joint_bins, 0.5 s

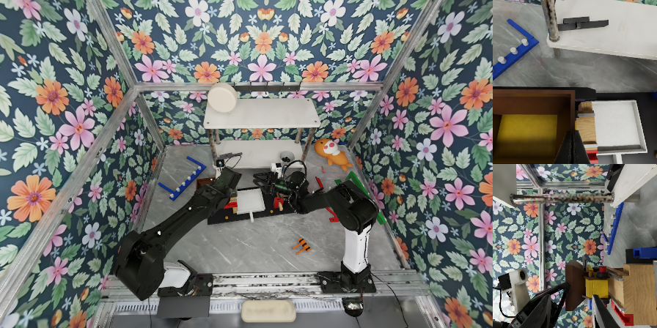R joints 30 115 50 66 -39 90, 383 29 173, 37 93 0, 0 0 -100, 39. L joints -34 78 59 -32 -25 -32, 340 164 191, 71 4 -71, 9 -99 4, 4. Camera -125 84 908, 63 -1 -78, -2 -100 0

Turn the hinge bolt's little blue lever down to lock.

128 128 128 128 128 128 108 127 128 128 128 127 128 0
